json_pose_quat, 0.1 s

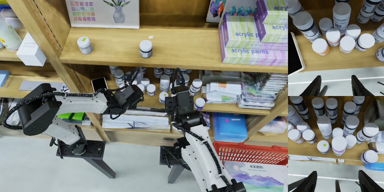R 216 -188 165, 71 5 -70, 9 -100 2, 69. L 250 36 117, 69 -3 -73, -7 -100 -2, 51. Camera -214 -112 946, 49 8 -87, 9 -100 -4
{"right": {"position": [0.216, -0.188, 0.165], "rotation": [0.010, -0.920, -0.043, -0.389], "gripper": 0.069}, "left": {"position": [0.250, 0.036, 0.117], "rotation": [0.002, 0.928, -0.037, 0.370], "gripper": 0.051}}

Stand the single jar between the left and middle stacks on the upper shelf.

{"right": {"position": [0.232, -0.182, 0.156], "rotation": [0.031, -0.912, -0.067, -0.404], "gripper": 0.070}, "left": {"position": [0.270, 0.020, 0.103], "rotation": [0.013, 0.926, -0.043, 0.375], "gripper": 0.049}}
